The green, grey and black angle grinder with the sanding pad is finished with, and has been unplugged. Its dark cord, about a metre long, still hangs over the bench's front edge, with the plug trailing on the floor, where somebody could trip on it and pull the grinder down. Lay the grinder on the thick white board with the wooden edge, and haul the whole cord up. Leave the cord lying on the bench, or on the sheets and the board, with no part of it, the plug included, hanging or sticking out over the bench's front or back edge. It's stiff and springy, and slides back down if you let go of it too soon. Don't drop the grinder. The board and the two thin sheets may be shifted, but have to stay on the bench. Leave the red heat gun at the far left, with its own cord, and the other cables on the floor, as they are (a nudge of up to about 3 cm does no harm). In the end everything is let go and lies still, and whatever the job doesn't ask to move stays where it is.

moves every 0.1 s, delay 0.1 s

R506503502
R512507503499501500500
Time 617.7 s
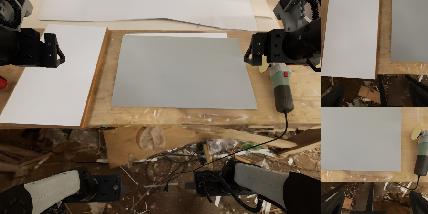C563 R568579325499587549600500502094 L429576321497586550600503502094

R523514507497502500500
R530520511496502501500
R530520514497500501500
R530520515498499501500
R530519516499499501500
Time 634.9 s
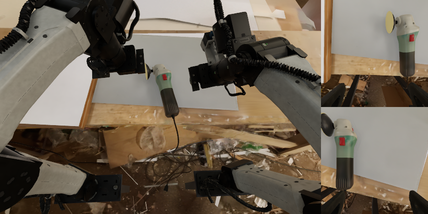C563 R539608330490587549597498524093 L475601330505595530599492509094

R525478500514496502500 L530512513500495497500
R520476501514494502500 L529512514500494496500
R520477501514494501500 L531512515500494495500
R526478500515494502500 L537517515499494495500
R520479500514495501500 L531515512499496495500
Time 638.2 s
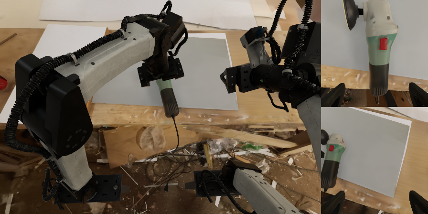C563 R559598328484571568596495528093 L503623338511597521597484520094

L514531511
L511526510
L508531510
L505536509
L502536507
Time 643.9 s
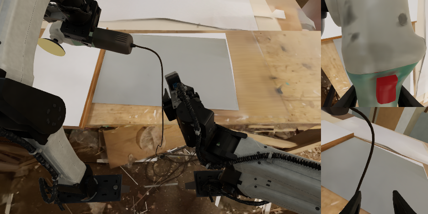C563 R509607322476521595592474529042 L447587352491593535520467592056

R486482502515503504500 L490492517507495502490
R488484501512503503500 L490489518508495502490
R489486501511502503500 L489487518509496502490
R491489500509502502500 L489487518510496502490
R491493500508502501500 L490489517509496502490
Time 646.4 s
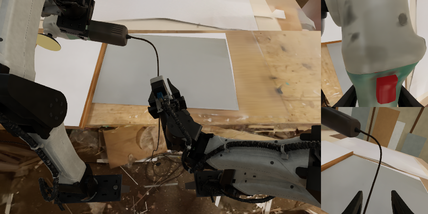C563 R501603322477501597594473522042 L444586357487591540515462591056

L500499498
L500499498
L500499498
L500499498
L500499498
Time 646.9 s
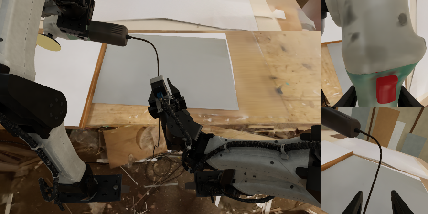C563 R501603322477501597594473522042 L444586357487591540515462591056

L500499498
L500498498
L500497498
L500497499
L500497499
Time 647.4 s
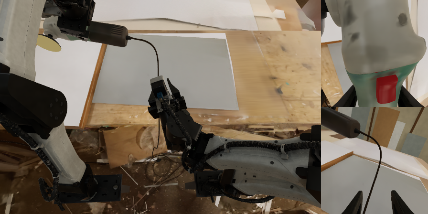C563 R501603322477501597594473522042 L444586357487591540515462591056

L500497499
L500497499
L500497499
L500497499
L500497499
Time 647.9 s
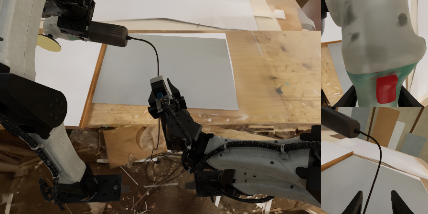C563 R501603322477501597594473522042 L444586357487591540515462591056

L499497499
L500497499
L500497499
L500497499
L500497499
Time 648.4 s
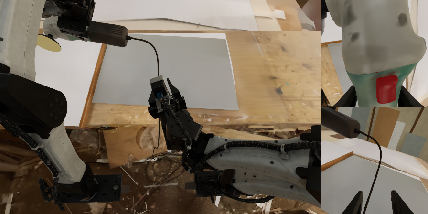C563 R501603322477501597594473522042 L444586357487591540515462591056

L500497499
L500497499
L500497499
L500498499
L500498499
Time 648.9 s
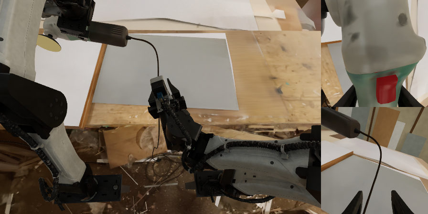C563 R501603322477501597594473522042 L444586357487591540515462591056

L500498499
L500498499
hold
hold
hold
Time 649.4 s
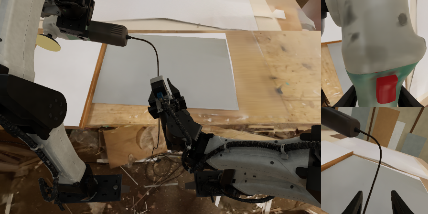C563 R501603322477501597594473522042 L444586357487591540515462591056

hold
hold
hold
hold
hold
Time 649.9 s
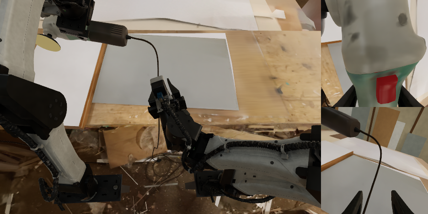C563 R501603322477501597594473522042 L444586357487591540515462591056

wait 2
R499502506499501501500
R499504511499502503500
R498505525499504505500
R498500537501506509500
R496490536503505512500
R494480538507505513500
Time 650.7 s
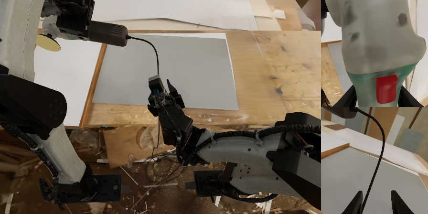C563 R502612330485508598593468517042 L444586357487591540515462591056

R494476541509505511500
R495476547509506509500
R499476549509507505500 L495503500
R500475548510507502500 L491506501499500500490
R500476542510506500500 L489507501
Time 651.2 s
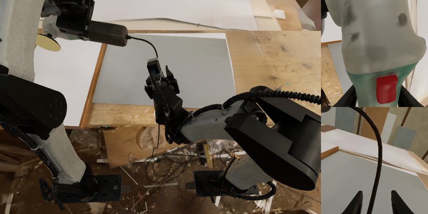C563 R501611345493504600595471508042 L444585357487591540515462591056

R507475533509506496500 L477516503497501500490
R514473526509507492500 L468525505495501501490
R517471522509507492500 L467530506494502500490
R520471519508507490500 L465534509494503500490
R524472516508508488500 L466534511495504500490
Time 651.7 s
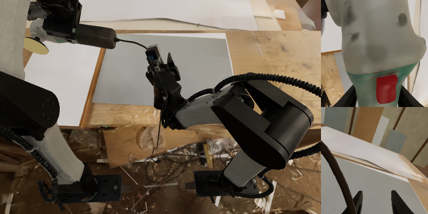C563 R504607356500499600592461500042 L432589355485592536513466593056

R531473514507510486500 L464536513496504500490
R537470514508513486500 L457537514496503501490
R540467514508513486500 L452539514495502502490
R540464512509513487500 L451542514493502503490
R542461511510514488500 L453550514491503502490
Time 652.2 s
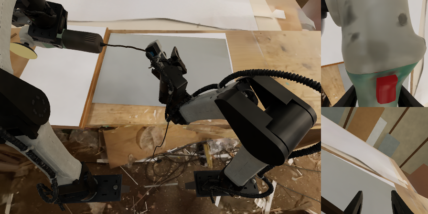C563 R510606359505498600581442495042 L421593356487593535513466593056

R543457510511514488500 L454559516489503502490
R541455509512513489500 L457562516489504501490
R545451508513514489500 L459565516489504501490
R548448508513514489500 L461566514490504501490
R545448506514512491500 L465563511490503501490
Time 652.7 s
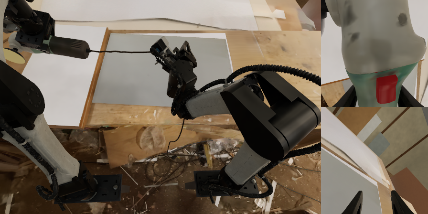C563 R523604365515495599563423486042 L405603358485594530514472595056

R547444505514511495500 L468565508489503501490
R548442504514510497500 L470566507489503501490
R551440504513509498500 L470568506489503501490
R554442504512509499500 L472567504489502501490
R553446504510508499500 L474564502489502501490
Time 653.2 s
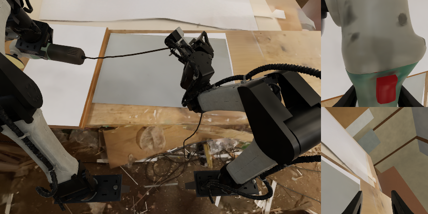C563 R537597368523490597554419478042 L399612360485595527515475596056

R551448505509507499500 L475562500490501501490
R539453504508506500500 L480555499490502501490
R536452504508504500500 L484553498491502500490
R538451504508504499500 L488552497491502500490
R544450505508505499500 L492553496491502499490
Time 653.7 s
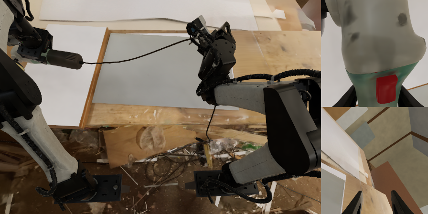C563 R554590371531490595549417475042 L393620362484595525516477596056

R538450502509505499500 L493551495491502499490
R538448502510505499500 L493550495491502499490
R538447501510504498500 L493549495492501499490
R546443502510506498500 L493550495492501499490
R538446499510505498500 L493548494491501499490
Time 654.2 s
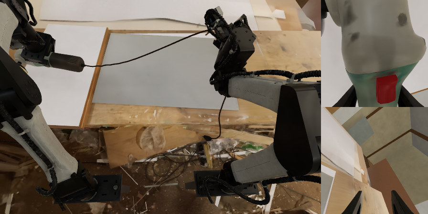C563 R567586374537491593546415474042 L393624362484595525516477596056

R533446499510504497500 L493545494491501499490
R529449498510503497500 L493543494492501499490
R528451498509503497500 L494544493491501499490
R527452497510503497500 L495545492491502499490
R526452496510504497500 L495544492491501499490
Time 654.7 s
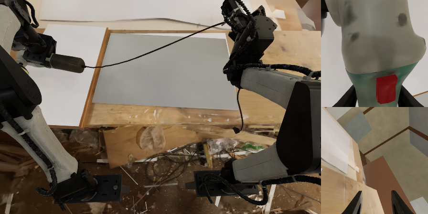C563 R578581376540491591544414472042 L393625363483595526516477596056

R522454496510503497500 L495543492491501499490
R515457496510502498500 L495540492491501499490
R512459496510501498500 L495539492491501499490
R513460495510502498500 L495540492491501499490
R517459495510503498500 L495537492491501499490
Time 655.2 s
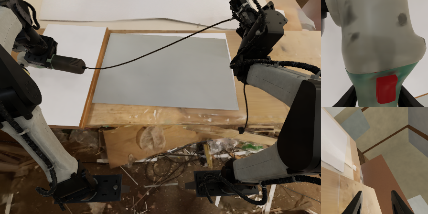C563 R582578377541491591542414472042 L393628363483595525516478596056

R519457495511503498500 L495529492492501499490
R522455494512505497500 L495515494495501500490
R521455493512505498500 L494503496
R515459494511504498500 L494502496
R510462495511503498500 L494502496
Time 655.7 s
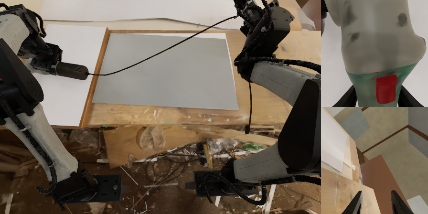C563 R585577378542491590542414472042 L393635361486597519517483597056

R510463495511503498500 L494503496
R510463494511503498500 L494503496
R510463494511502498500 L494502496
R508466494510502498500 L494503496
R505473495508502498500 L494502496
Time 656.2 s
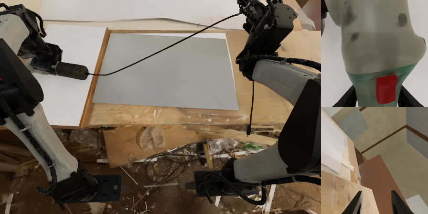C563 R587573378543489590541414469042 L393635361486597519517483597056

R501479495507501499500 L494503496
R501484495506500499500 L494503496
R501487495505500500500 L494503496
R501490496503500500500 L494503496
R500494497 L495503496
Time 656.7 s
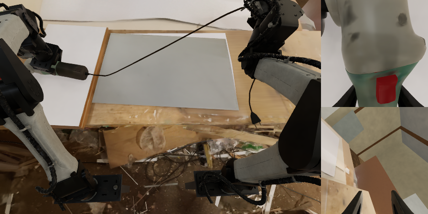C563 R588568377544483588540416464042 L393635362485597520518483597056

L498503496
R497507502 L503503497
R498510503497499501500 L505503497
R498510503497499501500 L505503497
R498510503497499501500 L505503497
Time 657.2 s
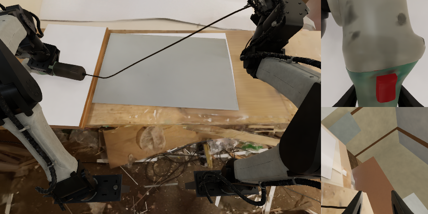C563 R589565376544480587539417461042 L390635361484597520518483597056

R498510503497500501500 L505503497
R499509503 L505502497
R500509502 L505502497
R501509502 L505502497
R501509502 L505502497
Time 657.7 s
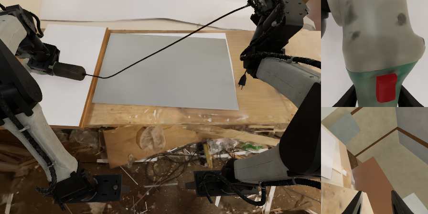C563 R589565376544480587539417461042 L390635361484597520518483597056

R501508502 L504502497
R501508502 L504502497
R501507502 L504502497
R500505501 L504502497
R500505501 L503502497
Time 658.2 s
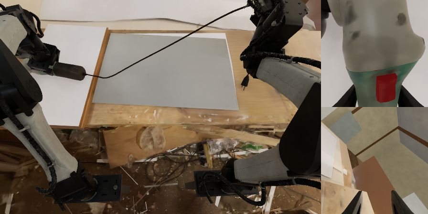C563 R589566376544481588539416462042 L390635361483597520518483597056

R500504501 L503502497
R500504501 L503502497
R499504501 L503502498
R505507504 L502502498
R511510505498500500500 L502502498
R523516509497501500500 L502502498
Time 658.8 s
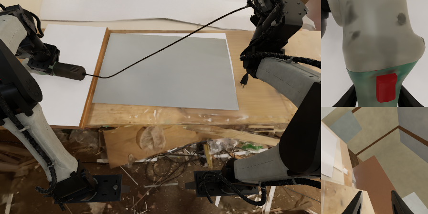C563 R589567376545482588539416463042 L390635361483597520518483597056

R532518512497501499500 L502502499
R534515512497501499500 L502501498
R532509514499500498500 L502501499
R530502515501499498500 L502501499
R531501517501498498500 L502501499
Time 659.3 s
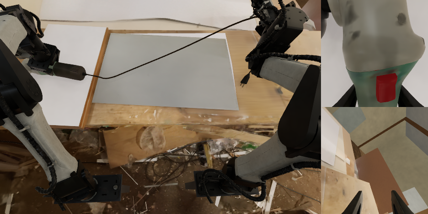C563 R603580381551492586539413469042 L390635361483597519518483597056

R522497512502498498500 L502501499
R523499512501498498500 L502501499
R524500514501498497500 L502501499
R531504517500498497500 L502501499
R525502512 L502501499
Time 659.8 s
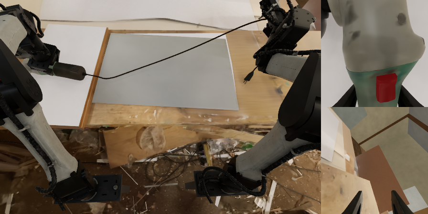C563 R614585385552494585538412471042 L390635361483597519517484597056

R525503512500499497500 L502501499
R525503514499498497500 L502501499
R531506518498499497500 L501501499
R525505512498499497500 L501501498
R526509512497499497500 L501501498
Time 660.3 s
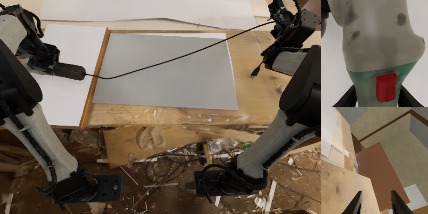C563 R626591389555497584538412472042 L390635361483597519517484597056

R527511514496499497500 L502501499
R534512517496499496500 L502501499
R527510512496499496500 L502501499
R529511510495500496500 L502501499
R531511512495500496500 L502501499
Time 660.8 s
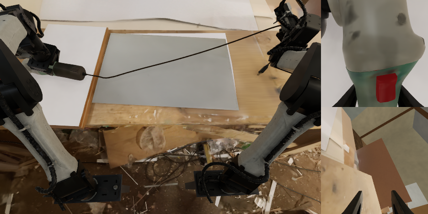C563 R636598393557501582538411475042 L390635361483597519517484597056

R533510514496500496500 L501501499
R530512511496500496500 L501501499
R526511507495500497500 L502501499
R517504505497499497460 L502501499
R510498504498498496460 L501501499
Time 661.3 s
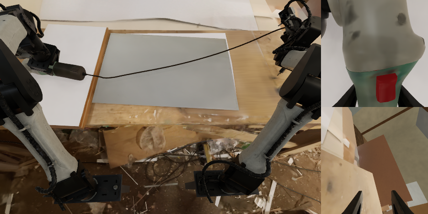C563 R646605397558504581538410478030 L390635361483597519517484597056

R505494503499498496481 L501501498
R505493502499498496500 L501501498
R505493502500499496500 L501501498
R506492502500499496500 L501501498
R505500501498499497500
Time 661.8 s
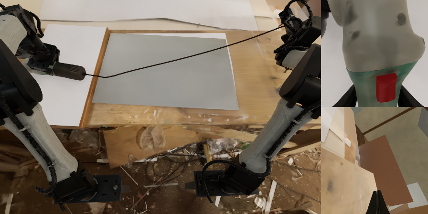C563 R647605398557505582538410480001 L390635361483597519517484597056

R503509500495499498500 L501501499
R499527499490499501500
R496541500486498503500
R495543500485498504500
R492551500483497505500 L500501498500499500540
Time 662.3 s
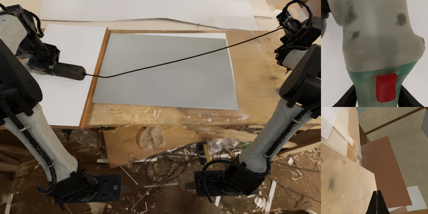C563 R647610399555512582537408488001 L390635361483597519517484597056

R490555501481497506500 L500501498500500500540
R488558501480496506500 L500501499500500500533
R486563502478496507500 L498499505
R484563502478495507500 L497497508504501502500
R485554502480495507500 L496497508504501502500
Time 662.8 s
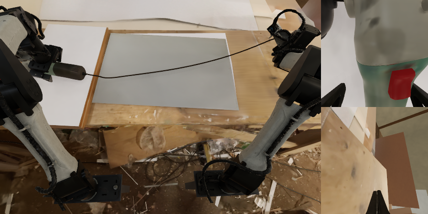C563 R646626398553530579541409507001 L392636359485598515516487598093

R485550502479495507500 L496497508504501502500
R484549503478494507500 L496497508504501502500
R485542502480494507500 L498492506503501502500
R484538500483494506500 L499487504503501501500
R484530499487495505540 L502473499
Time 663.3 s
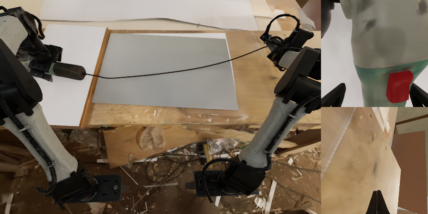C563 R646640398548550572546416528001 L391637359485597516516486598093

R485522499491496504540 L504460496
R483513497494496504528 L506446495
R481507494496497503500 L508439491
R481505494496497503500 L508452490
R474493483497497504500 L511458486
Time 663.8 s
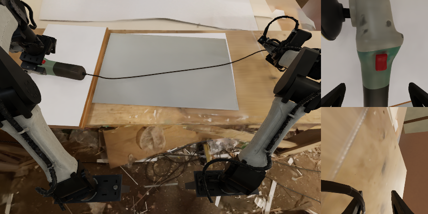C563 R645645396547556569548419534042 L391622359483596522516481597093

R468474475498498503500 L512460485496500499500
R465458471499499505508 L511466486496500499500
R466446474501501506508 L510474488497500499500
R469447478502502507505 L509488487495500498500
R467457474500503509509 L507493489495500498500
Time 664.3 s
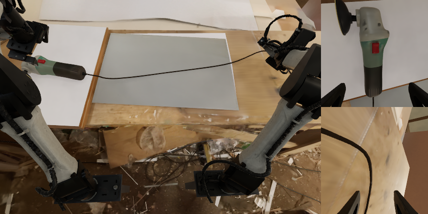C563 R638633387545558567550421535049 L394611357483596521517482597093

R466467470498504512509 L505492494
R465473468496505513505 L504495496
R465471467496505514508 L504498496
R464469466497505514508 L504498497
R465471465497506514505 L504498498
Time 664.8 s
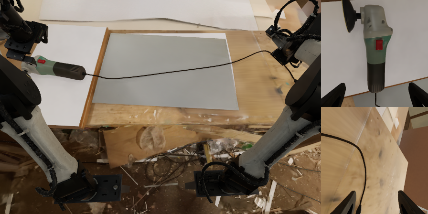C563 R633621379543562565559426532063 L394609356484597520517483597093

R470483472497504511500 L503499499
R471488475496503511508 L502502499
R472492476495503510508 L500505499
R472490476495503510505 L500506500
R473484479498503508500 L499506501
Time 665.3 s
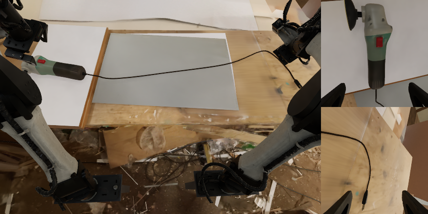C563 R627613371540569560568433531073 L395608355484597519517483597093

R476480482499502507500 L499505502
R478481485500502506500 L499504501
R481485488500501505500 L499502501
R482484490501501504500
R482481491501501504500
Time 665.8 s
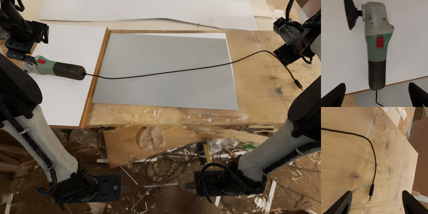C563 R624612367538572557572437531073 L395609355485597518517484597093

R482478490502501504500
R482477490502501503500
R482477491502501503500
R483480493502500503500
R484483495502500502500
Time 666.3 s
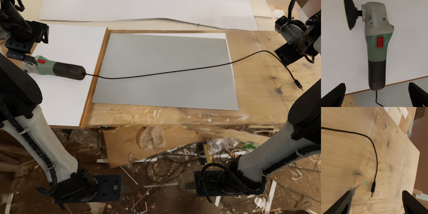C563 R623609365538573556573439530073 L395609355485597518517484597093

R484485495
R485485495
R485485495
R485485495
R487487496
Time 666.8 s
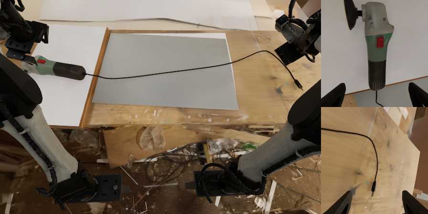C563 R622608365537573557574439530073 L395609355485597518517484597093

R492495497
R497504497
R499510498
R500509499
R500508499
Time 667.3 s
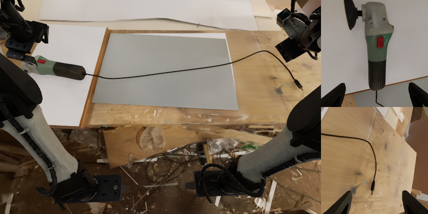C563 R620603364537572559574439528073 L395609355485597518517484597093

R500508500
R500507500
R501505500
R501504501
R501504501
